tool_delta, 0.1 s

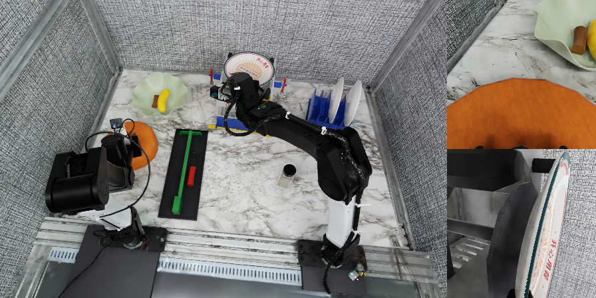R 89 646 638, 10 37 92, 4 -93 37, 5. L -338 796 523, -19 42 89, 98 1 21, 50. Camera 871, 1 86 51, 100 -1 0

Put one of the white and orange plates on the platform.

R503486507501501499495 L500500500500500500500
